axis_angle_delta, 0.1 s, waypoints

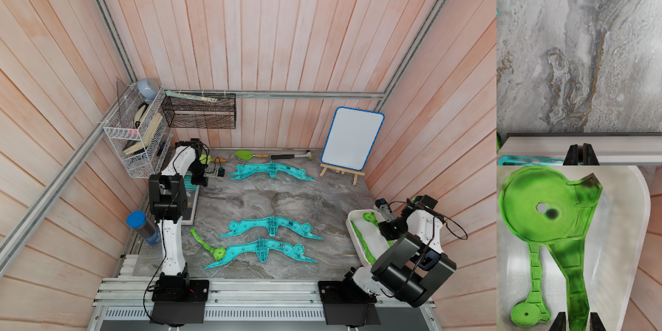R 190 -485 111, 21 -12 -97, 20 -97 16, 15. L 425 265 95, 0 -17 -99, -100 -3 1, 4. Camera -128 67 886, 65 -1 -76, 0 -100 1

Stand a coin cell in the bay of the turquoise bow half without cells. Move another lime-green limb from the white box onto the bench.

right position: 0.2 -0.3 1.8; rotation: -0.76 -0.65 0.04 3.1; gripper: 0.0
left position: -0.6 -4.4 0.9; rotation: -0.34 -0.51 0.79 6.9; gripper: 0.1
